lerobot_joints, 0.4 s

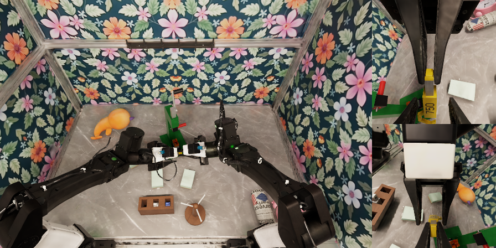R joints 22 81 53 -8 -59 -60, 274 -42 237, 7 95 -31, 89 8 45, 8. L joints -37 82 52 -3 30 47, 282 -7 206, 30 -83 -47, -90 -7 -44, 40. Camera -125 -60 885, 64 0 -77, -1 -100 -1
{"right_j1.pos": 21.9, "right_j2.pos": 80.6, "right_j3.pos": 53.2, "right_j4.pos": -8.4, "right_j5.pos": -59.0, "right_j6.pos": -59.8, "right_grip.pos": 8, "left_j1.pos": -36.6, "left_j2.pos": 82.3, "left_j3.pos": 52.3, "left_j4.pos": -3.0, "left_j5.pos": 30.2, "left_j6.pos": 46.8, "left_grip.pos": 44}

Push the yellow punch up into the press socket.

{"right_j1.pos": 21.9, "right_j2.pos": 80.6, "right_j3.pos": 53.2, "right_j4.pos": -8.4, "right_j5.pos": -59.0, "right_j6.pos": -59.8, "right_grip.pos": 0, "left_j1.pos": -36.6, "left_j2.pos": 82.0, "left_j3.pos": 52.5, "left_j4.pos": -2.8, "left_j5.pos": 29.9, "left_j6.pos": 46.7, "left_grip.pos": 44}
